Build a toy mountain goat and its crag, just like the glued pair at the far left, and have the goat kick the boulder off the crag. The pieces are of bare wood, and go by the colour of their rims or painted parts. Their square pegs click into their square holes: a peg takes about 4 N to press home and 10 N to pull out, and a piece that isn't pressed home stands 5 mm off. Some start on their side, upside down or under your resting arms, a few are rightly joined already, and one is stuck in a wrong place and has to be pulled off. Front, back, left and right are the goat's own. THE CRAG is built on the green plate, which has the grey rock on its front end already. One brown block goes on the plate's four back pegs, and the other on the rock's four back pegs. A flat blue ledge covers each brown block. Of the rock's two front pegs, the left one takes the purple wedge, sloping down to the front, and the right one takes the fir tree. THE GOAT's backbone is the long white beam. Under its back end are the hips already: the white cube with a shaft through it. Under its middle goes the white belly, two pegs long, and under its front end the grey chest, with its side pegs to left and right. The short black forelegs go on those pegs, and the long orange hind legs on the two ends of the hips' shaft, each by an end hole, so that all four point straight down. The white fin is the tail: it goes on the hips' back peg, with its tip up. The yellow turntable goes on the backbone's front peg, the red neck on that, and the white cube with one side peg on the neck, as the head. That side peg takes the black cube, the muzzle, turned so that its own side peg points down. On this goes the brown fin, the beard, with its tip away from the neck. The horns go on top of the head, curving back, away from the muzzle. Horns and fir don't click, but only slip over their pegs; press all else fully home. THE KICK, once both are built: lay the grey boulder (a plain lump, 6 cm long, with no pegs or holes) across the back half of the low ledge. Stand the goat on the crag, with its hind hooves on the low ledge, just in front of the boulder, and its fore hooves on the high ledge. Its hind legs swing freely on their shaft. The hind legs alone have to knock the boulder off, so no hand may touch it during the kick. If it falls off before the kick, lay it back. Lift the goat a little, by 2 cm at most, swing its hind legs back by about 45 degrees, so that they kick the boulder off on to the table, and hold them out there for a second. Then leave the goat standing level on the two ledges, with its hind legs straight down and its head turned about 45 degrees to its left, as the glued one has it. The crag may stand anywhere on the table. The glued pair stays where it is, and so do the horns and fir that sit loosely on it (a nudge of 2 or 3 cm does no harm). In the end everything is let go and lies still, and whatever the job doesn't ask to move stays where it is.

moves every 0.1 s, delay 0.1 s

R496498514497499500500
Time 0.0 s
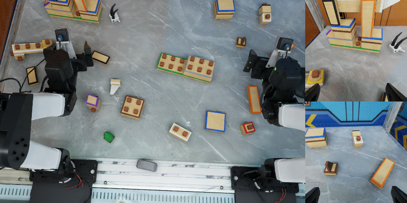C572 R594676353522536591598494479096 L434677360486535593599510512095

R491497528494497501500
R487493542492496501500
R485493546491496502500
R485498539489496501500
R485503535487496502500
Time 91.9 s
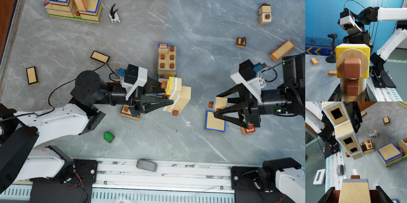C572 R540643299409541511528537589054 L513642302599491495494489401031

R497469508521491524490
R498469505522490523490
R499469504523490522490
R487476500518491518490
R478482498512492513490
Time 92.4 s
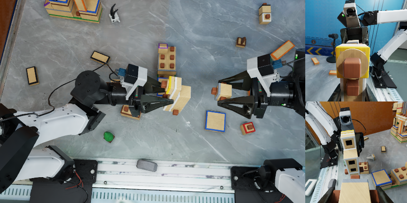C572 R540635304403518514517517597054 L513642302599491495494489401031

R473484497508494510490
R475484501506496507490
R483489505503499505490
R487493506502500503490
R488498505
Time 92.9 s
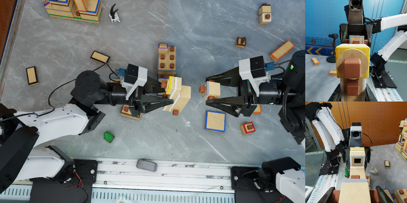C572 R531630303401509509510510599054 L513642302599491495494489401031

R489502503
R489503503
R490504503
R490504503
R491504502
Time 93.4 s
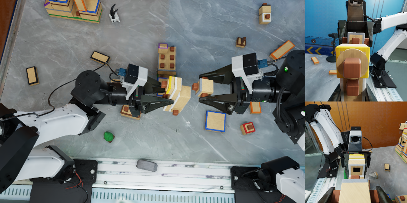C572 R527630303401509509510510599054 L513642302599491495494488401031

R494504502
R496504502
R498504501
R498504500
R498504500
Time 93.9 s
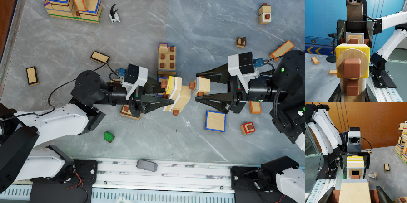C572 R526630304401509510511510599054 L513642302599491495494488401031

R498504500
R499504500
R500504499
R500502498
R500501498
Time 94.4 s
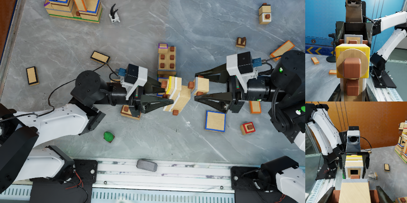C572 R526631304401509510511511599054 L513642302599491495494488401031

hold
hold
hold
hold
hold
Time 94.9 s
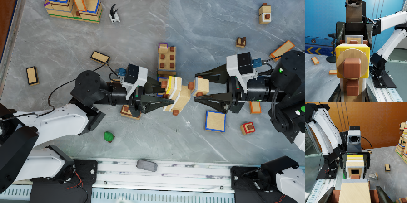C572 R525630304401508509510510599054 L513642302599491495494488401031

hold
hold
R497503500499501501490
R495504500
R493505501
R494501504501503501490
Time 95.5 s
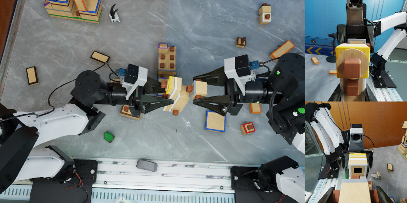C572 R524632302401508507508513599054 L513642302599491495494488401031

R493499506502503501490
R493499506502504501490
R494498506501503500490
R497498506501504500490
R499498506501503500490
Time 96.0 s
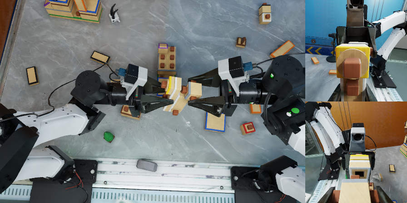C572 R522633302401508507508512599054 L513642302599491495494488401031

R500497506501503500490
R500497505501503500490
R500497505501503500490
R500497505
R500497503
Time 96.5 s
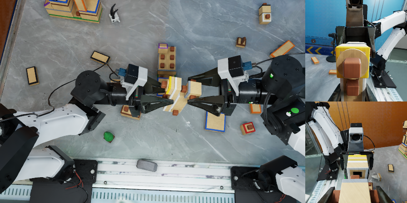C572 R522633303401508509510512599054 L513642302599491495494488401031

R500497502
R500497501
R500497501
R500497500
R500497500
R500497500
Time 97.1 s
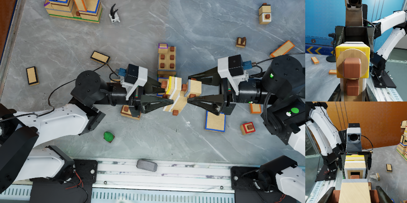C572 R522633304401508510511512599054 L513642302599491495494488401031

R500498500
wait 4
R500501500
hold
hold
R498501500
R496501500
R495501500
